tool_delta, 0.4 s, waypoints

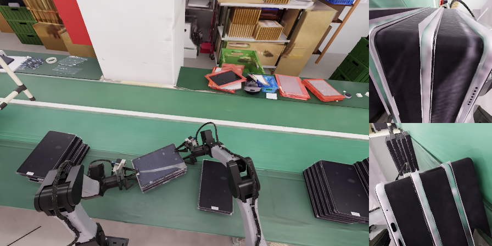R -1 818 477, -95 30 -9, 31 94 -13, 91. L -212 821 358, 93 13 33, 13 -99 4, 87. Camera 890, 2 75 66, 100 -3 0

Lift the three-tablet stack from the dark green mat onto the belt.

R513520494498504500499 L503487487507506492505
